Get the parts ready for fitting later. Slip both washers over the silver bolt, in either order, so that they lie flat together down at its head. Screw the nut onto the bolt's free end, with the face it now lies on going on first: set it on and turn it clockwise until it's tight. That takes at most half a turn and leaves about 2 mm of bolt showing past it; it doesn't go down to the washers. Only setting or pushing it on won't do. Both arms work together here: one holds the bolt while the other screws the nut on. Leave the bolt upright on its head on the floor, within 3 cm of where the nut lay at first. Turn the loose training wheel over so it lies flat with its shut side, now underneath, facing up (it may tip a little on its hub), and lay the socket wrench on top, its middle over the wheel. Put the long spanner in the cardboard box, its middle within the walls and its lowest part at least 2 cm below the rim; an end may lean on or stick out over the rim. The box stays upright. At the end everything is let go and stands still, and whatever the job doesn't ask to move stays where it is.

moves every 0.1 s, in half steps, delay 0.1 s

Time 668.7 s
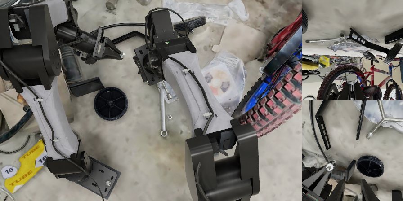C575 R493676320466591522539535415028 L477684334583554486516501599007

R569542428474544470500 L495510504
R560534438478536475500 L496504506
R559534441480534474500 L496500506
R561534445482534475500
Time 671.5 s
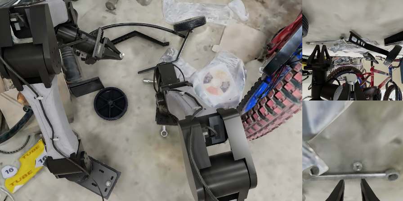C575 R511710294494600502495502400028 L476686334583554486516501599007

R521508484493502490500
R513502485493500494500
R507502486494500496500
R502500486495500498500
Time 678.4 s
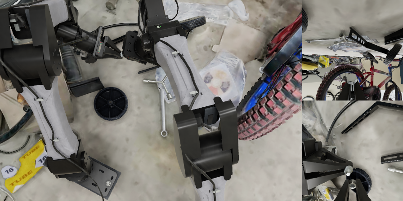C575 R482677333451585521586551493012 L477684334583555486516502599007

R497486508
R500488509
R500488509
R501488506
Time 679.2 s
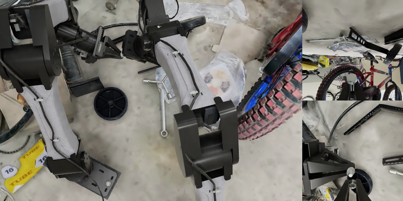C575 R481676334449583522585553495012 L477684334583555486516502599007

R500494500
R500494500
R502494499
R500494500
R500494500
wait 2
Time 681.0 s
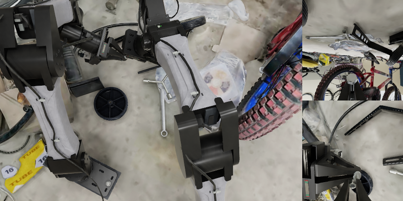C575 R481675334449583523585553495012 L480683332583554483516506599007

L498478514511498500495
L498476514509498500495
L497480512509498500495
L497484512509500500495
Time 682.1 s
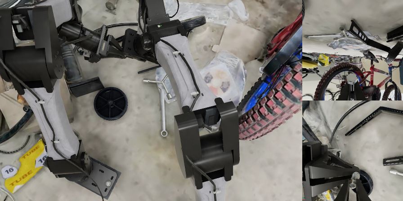C575 R481675334449583523585553495012 L480681333583554485516504599007

R502508495 L500496504
R502510495
R502510495
R502508495
R500508496 L498506501
R502508495 L496512502
R502508495 L495516502
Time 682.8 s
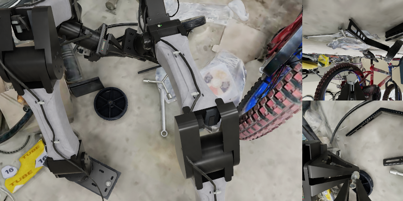C575 R481674334449583524584553496012 L480680334583554486516502599007

R500508496 L495516502
R500508496 L495514502
R500508496 L495510502
R501508497 L496506502
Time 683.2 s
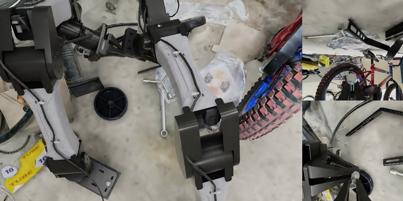C575 R481674334449583524584553496012 L480680334583554486516501599007

R501508497 L496504502
R501506497 L496500502
R501506497 L496498502
R501506497 L496494502
L496494502
L498494501
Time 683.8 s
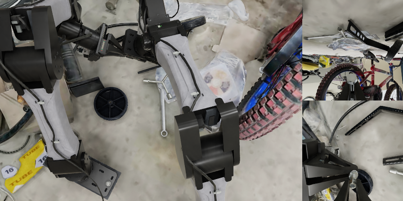C575 R481675334449583523585553495012 L480681334582555486517501599007

L500494500
L499494498
L499494498
L499496498
L501496497
L503496497
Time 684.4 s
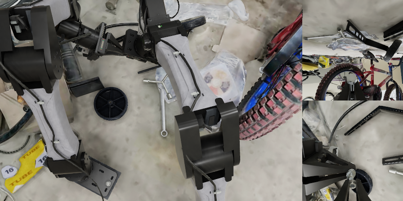C575 R481675334449583523585553495012 L479680335582555486516500599007

L503498497
L503498497
L503498497
L503498497
L504498498
L503502497
L502504495
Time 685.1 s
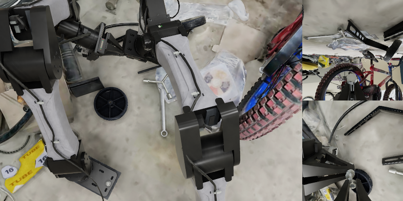C575 R481675334450583523585553495012 L479680335582555486516501599007

L504506494
L506506493
L506504493
L504504494
L506502493
L506500493
L506502493
L506502493
L506502493
L506502493
L506502493
L504502494
L503500497
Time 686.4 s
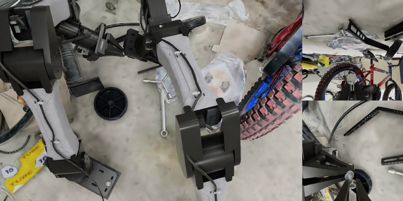C575 R482675334450583523585553494012 L479680334583554486516502599007

hold
L502498504
L502498504
L502498504
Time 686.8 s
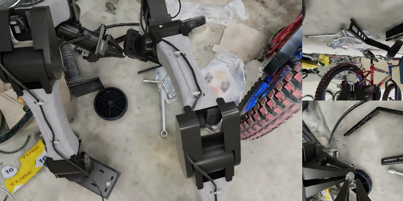C575 R482675334450583523585553494012 L479680333583554486515502599007

hold
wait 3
L503504501
L503510501
L502512499
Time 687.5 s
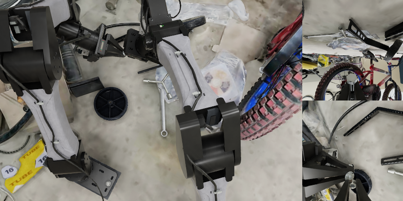C575 R482675334450583523585553494012 L479680334583554486515502599007

L501514497
L499514498
L499514498
L499514498
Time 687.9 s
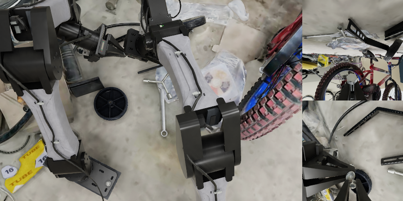C575 R482675334450583523585553494012 L480680334583554487515501599007

L499514498
L499514498
L499514498
L497512499
L497512499
L497512497
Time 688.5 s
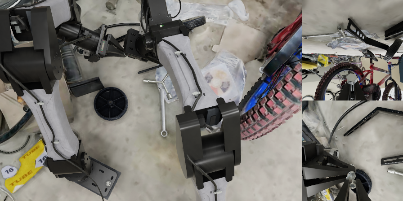C575 R482675334450583523585553494012 L480680334584553487515501599007

L497512497
L497512499
L497510499
L496510500
L496510500
L496510500
L496510500
L496510500
L496508500
L496508500
L496506500
L496506500
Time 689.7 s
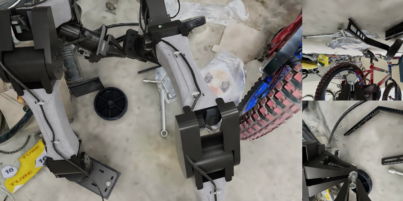C575 R482675334450583523585553495012 L480681334584553487515501599007

L496504500
L496500502
hold
hold
hold
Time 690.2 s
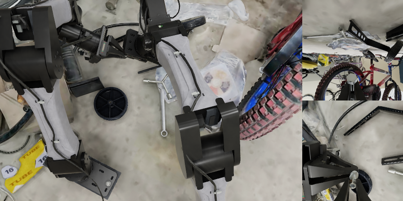C575 R482675334450583523585553495012 L480682333583553486515502599007

hold
hold
hold
L501494502
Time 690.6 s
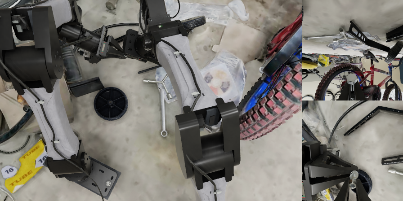C575 R482675334450583523585553495012 L480682333583554486515502599007

L501490502
L501488502
L503486501
L503486501
L501486502
L501486502
L501486502
L501486502
L501486502
L501486502
L501488502
L503492501
L502496499
hold
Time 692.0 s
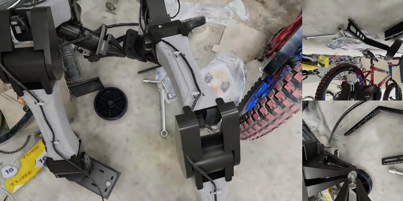C575 R482675334450583523585553495012 L480681334583554487515500599007

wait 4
R500498500507490495490 L505500496
R500500500512480493490 L510502493
R501500502525460487490 L505500491
R503500503536444482490 L500496491
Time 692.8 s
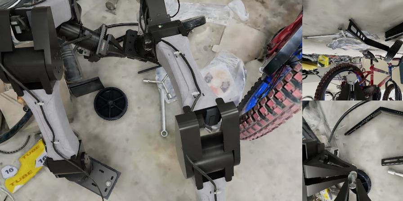C575 R481675334449583523585552498012 L480681334583555486515502599007

R503500501550422474490 L505498491
R501500502561404469490 L511502491
R501500502568392466490 L507498490
R503500501572386464490 L503494492
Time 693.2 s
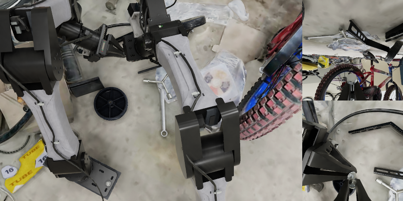C575 R481675334449583523583539541012 L480681334582556486516502599007

R503500501573384463490 L506496493502500495495
R503500503575384462490 L511500495505502496495
R505502502574384461490 L509496496510506493495
R505500502575384462490 L505494498515508494495
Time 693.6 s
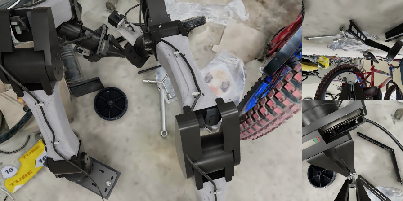C575 R481675334449583523549507587012 L480681334582556486516502599007

R505502502574382461490 L508496499518512492495
R505502502576382460490 L512496497521512493495
R505502502570394465490 L511494500521514493495
R506502504562406468490 L511494500521514493495
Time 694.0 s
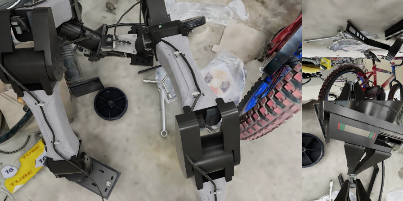C575 R481675334448583523494470595012 L480681334581556486519496598007

R506502504544436476490 L510494498516512493495
R503502503528460483490 L509494496513508494495
R506502504516480491490 L509496496508506494495
R506502504510490493490 L509496496507504495495
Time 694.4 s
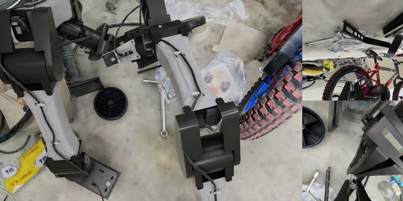C575 R481675334448583523464455582012 L480680334581557487522490597007

R506502504507496495490 L508498494505504496495
R503502503505498496490 L505502496
R503500503 L504502494
R504500505 L504502494
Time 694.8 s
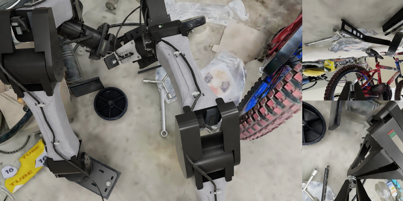C575 R481675334449583523459453578012 L481680334582556487524487596007

R504500505 L504502494
R504500505 L502502495
R503500503 L502502495
R502498505 L503500497
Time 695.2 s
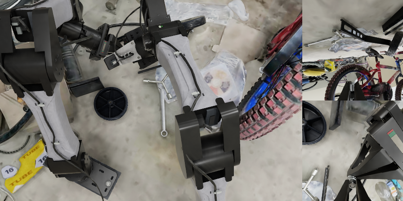C575 R481675333449583523458453578012 L481680334582556487524486596007

R502498505
R502496505
R502496505
R500496504
R500496504
R500496504
R502496504
R500496504
R500496504479538512490 L501498497
R499496503455576522490 L500498496
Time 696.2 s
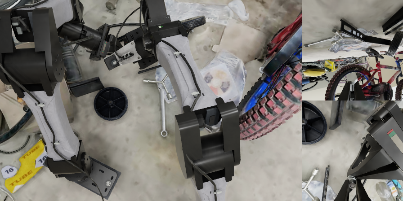C575 R481675333449583523460454579012 L481680334582556487524486596007

R502496504434610534490 L500496496
R502498504423626538490 L500496496
R499498503417634541490 L500496496
R498498501416638542490 L500496496
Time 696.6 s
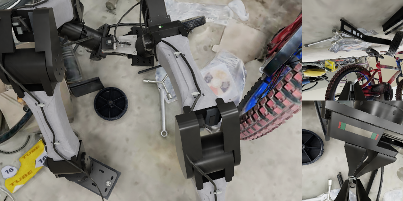C575 R482675334450583523498472596012 L481680334582556487525486596007

R498498501414640543490 L500494496
R500498500412640543490 L500494496
R500498500412640543490 L500494496
R497498499413640545490 L501494497
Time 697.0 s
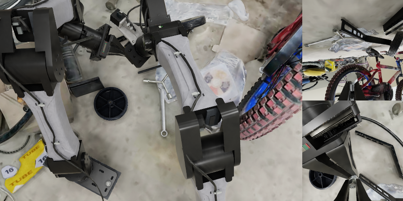C575 R482675334450583523566519572012 L481680334582556487525487596007

R497498499413640545490 L499494498
R497498499413640545490
R496498500413640545490
R496498500413640545490
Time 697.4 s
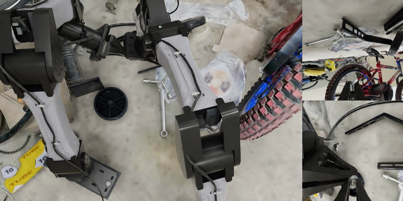C575 R482675334450584523586550503012 L481680334582556487525487596007

R496496500413640545490
R496496500414640547490
R494496501414640547490
R494496501414642547490
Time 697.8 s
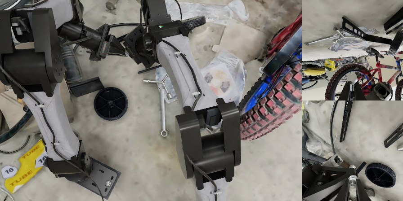C575 R482675334451584523554550432012 L481679334582555487524487596007

R495496502435604535490
R493496503457570526490
R493496503475542518490
R493496503483528512490
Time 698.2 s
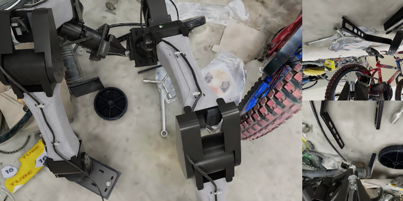C575 R483675333451584523512533406012 L481679334582555487524487596007

R493496505489518509490
R493496505491514509490
R493496505492510508490
R493496505494510507490
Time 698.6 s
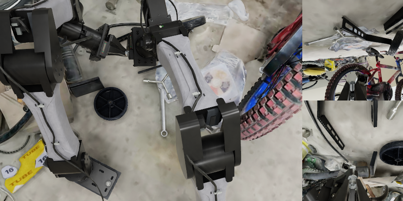C575 R483675333451584523506529405012 L481679334582555487524487596007

R493496505496508506490
R493496505498504505490
R493496505
R493496505
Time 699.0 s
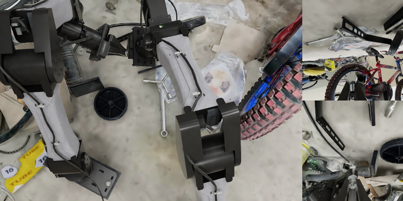C575 R483675333451584523501527404012 L481679334582555487524487596007

R493496505
R495498504
R495498504 L501502502500500500527
R495498504 L501502502500500500527
